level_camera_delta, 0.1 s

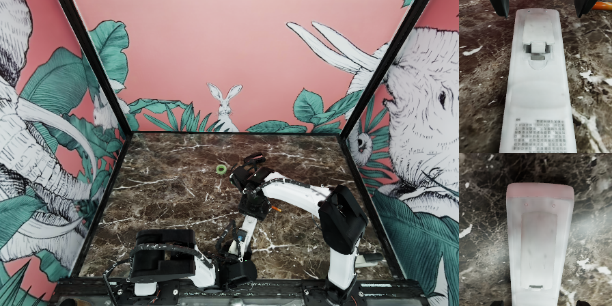R 94 817 374, -1 100 0, 93 1 -36, 43. L 56 874 289, 35 50 79, 92 -2 -39, 48. Camera 889, 1 77 64, 100 -1 0

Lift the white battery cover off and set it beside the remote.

R499509501504504497499 L500500500500500500485
